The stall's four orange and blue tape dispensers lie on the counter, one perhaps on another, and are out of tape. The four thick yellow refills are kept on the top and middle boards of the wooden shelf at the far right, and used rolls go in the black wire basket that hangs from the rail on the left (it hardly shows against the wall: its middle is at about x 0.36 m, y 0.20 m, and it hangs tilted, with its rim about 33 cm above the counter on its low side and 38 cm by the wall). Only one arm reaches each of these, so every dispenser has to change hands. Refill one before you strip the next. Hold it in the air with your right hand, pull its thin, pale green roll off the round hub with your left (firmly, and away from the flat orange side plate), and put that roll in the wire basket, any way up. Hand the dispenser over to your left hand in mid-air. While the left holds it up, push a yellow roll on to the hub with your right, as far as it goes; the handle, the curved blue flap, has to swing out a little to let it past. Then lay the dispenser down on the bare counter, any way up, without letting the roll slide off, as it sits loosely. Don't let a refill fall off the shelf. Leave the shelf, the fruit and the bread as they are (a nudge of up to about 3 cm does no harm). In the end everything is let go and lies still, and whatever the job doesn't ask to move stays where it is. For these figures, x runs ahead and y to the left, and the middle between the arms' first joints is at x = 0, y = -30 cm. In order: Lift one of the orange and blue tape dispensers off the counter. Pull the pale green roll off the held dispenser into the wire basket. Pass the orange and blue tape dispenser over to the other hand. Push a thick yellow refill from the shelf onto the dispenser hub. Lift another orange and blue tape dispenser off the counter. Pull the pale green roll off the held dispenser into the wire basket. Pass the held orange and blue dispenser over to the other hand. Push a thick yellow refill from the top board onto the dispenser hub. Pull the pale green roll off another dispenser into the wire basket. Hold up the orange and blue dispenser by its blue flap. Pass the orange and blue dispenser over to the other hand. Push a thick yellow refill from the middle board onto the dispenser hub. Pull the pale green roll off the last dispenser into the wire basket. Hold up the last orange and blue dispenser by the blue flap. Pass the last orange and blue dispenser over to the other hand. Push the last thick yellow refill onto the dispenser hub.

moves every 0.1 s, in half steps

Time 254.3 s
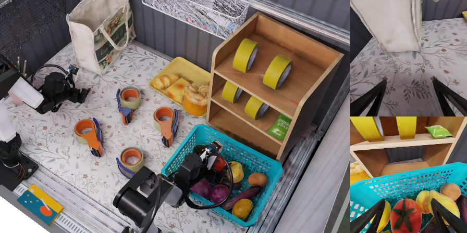C555 R543793418566529569572502430090 L402811508537548580588510454090

R496470501498500501482 L511486475503510501500
R494442502496498501482 L524470452503520503500
R494428506500498500490 L524464450505520503500
R487432517492494503500 L534446444509526501500
R473470521478490509500 L535450440509530501500
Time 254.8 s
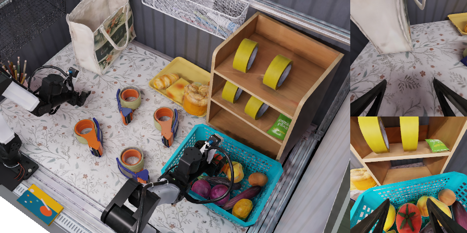C555 R542783420564530571573502432072 L405806501544546577583512446090

R465490520466490513500 L535452427508532506500
R465496516465490514500 L538452422510534505500
R466498513462490513500 L538452422510536505500
R470504510462490513500 L534458424509534508500
R467506509462488513500 L531458422509534508500
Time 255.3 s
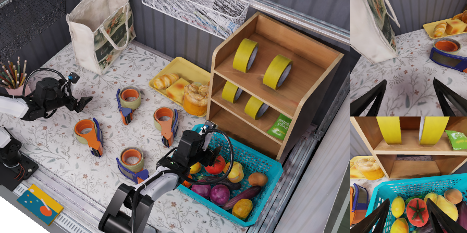C555 R535782425555548569579497439072 L412795486559541569570517431090

R467508509464486512500 L531460420511534507500
R467512509462486513500 L526462420511534507500
R464516512462484513500 L524464420511534507500
R462516513462482513500 L524464420511534507500
R461514511464482512500 L522462421511534507500
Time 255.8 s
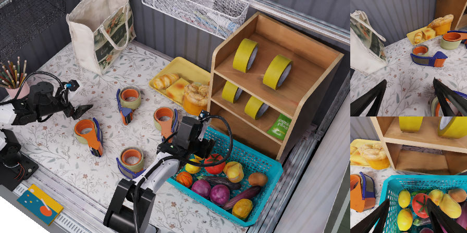C555 R528784429544565562585492448072 L417787471572537558553523419090

R459512511464482512500 L520460420512534504500
R458510512465480514500 L520452420513534502500
R456510513465480514500 L520444422515532499500
R455510511465480514500 L516438421514532498500
R453512509464480512500 L512432422515532495500
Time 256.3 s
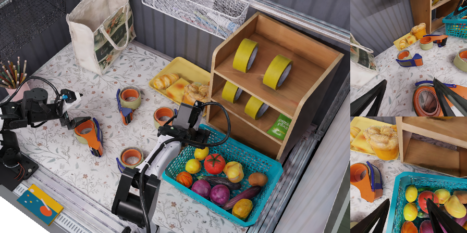C555 R522785433534577553590489458072 L420782456582536544535528411090

R453512509464480512500 L508428423515532493500
R452512507464478512500 L504430423512532492500
R452510507464478512500 L499432420511532490500
R451510506464480512500 L495434422510532491500
R444510508458476512500 L493434420509532489500
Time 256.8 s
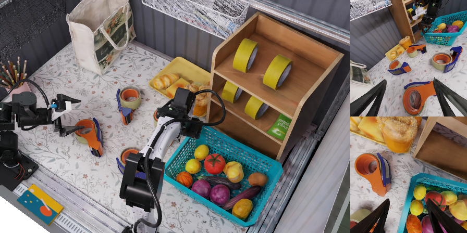C555 R513787439522589540596489473072 L420771439592529526515533407090

R437512508453474511500 L493432420511532488500
R451510499461480511500 L496446442510524491500
R447512492457480510500 L496458470506512494500
R444512491451478512500 L498466494504502494500
R439510501449476513500 L498470501503500495500
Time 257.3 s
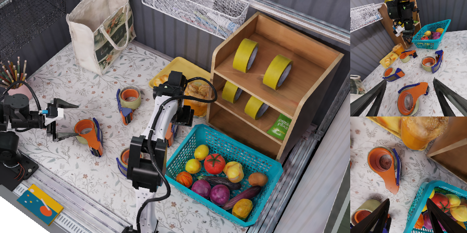C555 R504788446513596524599490488072 L419767430595527514504535407090

R437518495450476514500 L501468502504500492500
R446520476452480514500 L501466502503500491500
R463512464461486511500 L500470500503500491500
R473514463469490508500 L500478500502500493500
R480518465475492506500 L501484502
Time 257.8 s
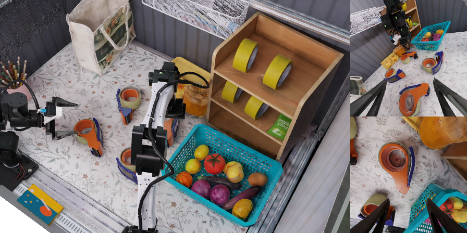C555 R497791448507599509600493498072 L419764430596525514504537407090

R482522472479494507500 L501488502
R482524478481494506500 L501494502
R483522480483494506500 L500496500
R482520483485492505500 L502496499
R482518485485492505500
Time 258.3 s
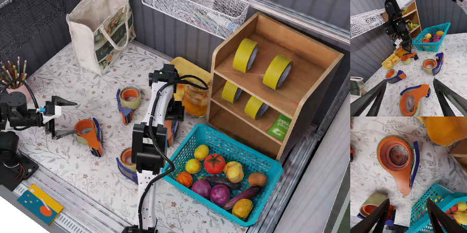C555 R495794447505600504600495500072 L419763430596523514505537407090

R484514484487494504500
R488512483487494504500
R489506480489496504500
R489504480489496504500 L500504500
R489504480489496504500 L500504500
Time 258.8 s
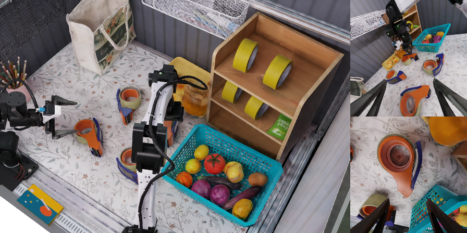C555 R495796447504600503600496501072 L419762430596522514505537407090

R489504480488496502500 L500504500
R491504484490496501500 L500504500
R494502487492496503500 L500504500
R497500491 L500504500
R501498496 L500504500
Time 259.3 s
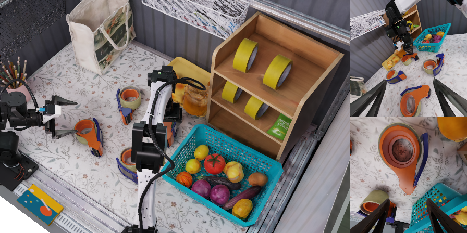C555 R493796445503600498600497503072 L419762430596522514505537407090

L500504500
hold
hold
hold
R503530508501500497500
R502552512503498497500
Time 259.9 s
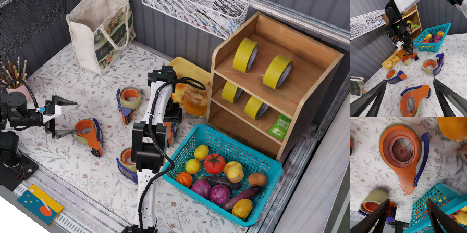C555 R493797445503600498600497503072 L419763430596522514505537407090

R502556512
R506554513
R509544516508500497500
R510544511508502497500
R509534510506502498500
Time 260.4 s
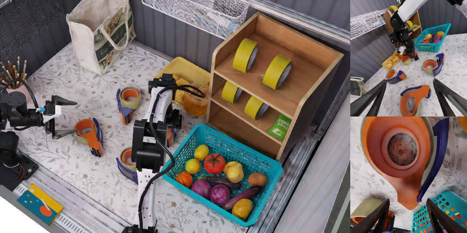C555 R493807445503600497600497504072 L419763430596522514505537407090

R508526510506500498500
R509522510506500498500
R508526504
R509528501
R509522501
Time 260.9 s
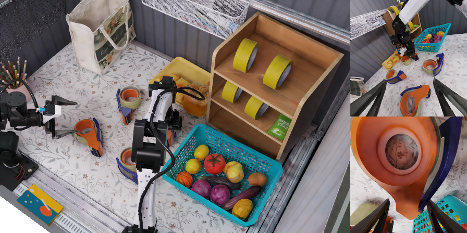C555 R493810446503600499600497505072 L419763430596522514505537407090

R507514496499502498500
R505508490496502499500
R504506488
R504506488
R504506488
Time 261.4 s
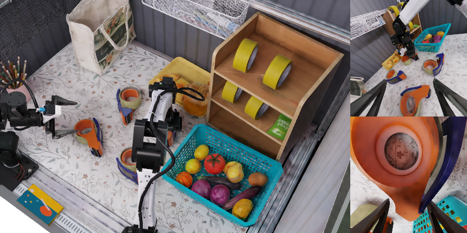C555 R493811445503600498600497505072 L419763430596522514505537407090

R505506490
R505506490
R505506490
R505506490
R505506490
R504504492
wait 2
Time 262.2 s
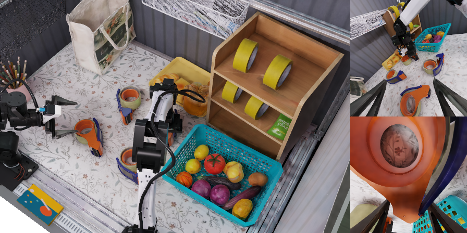C555 R493812444503600496600498504072 L419763430596523514505537407090

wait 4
R501496502
R501496502
R501496502
R501496502
R501496502502500499460
R501496502502500499460
R501496502502500499460
R501496502502500499460
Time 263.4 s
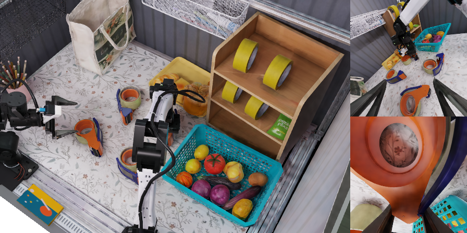C555 R493812444503600496600497504047 L419763430596523514505537407090

R501496502502500499460
R501498502502500499460
hold
hold
hold
hold
R499496503
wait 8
R501474502 L516498497504502494500
R500450500 L534496495511504488500
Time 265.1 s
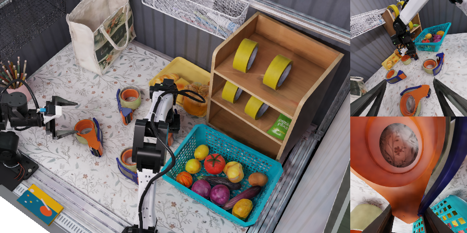C555 R493811444503600496600497504047 L420764430596523514505537407090

R487428485506496511490 L553492493516506478500
R472416471509490520490 L564476489521510468500
R467426463508488525490 L554456491520508464500
R455438452511484532490 L555438488522508457500
R446454446511482541490 L559430487522510453500
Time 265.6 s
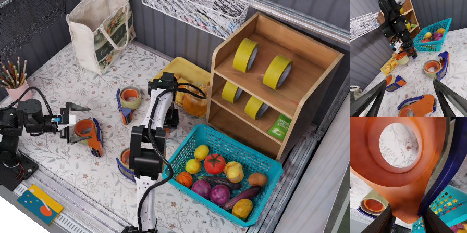C555 R489797439494600504600506508047 L430770430598517512503546411090

R439464442514478548490 L558432485522510453500
R434458454521478550490 L551434487521508455500
R432456461526476553490 L530432488515506461500
R430454466530476553490 L513426489510506465500
R429454469533476554490 L501438491506504473500
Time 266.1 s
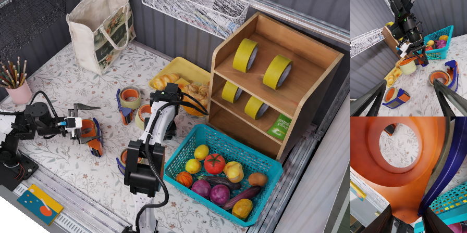C555 R479789427468594511594529518047 L438767429599503510507553415090

R429454469533476554490 L499456492504504480500
R427450469535476556490 L500468494502502487500
R429450471537478553490 L500474494503502489500
R442458483531482542490 L500482494502502493500
R448460490530482539490 L501488496
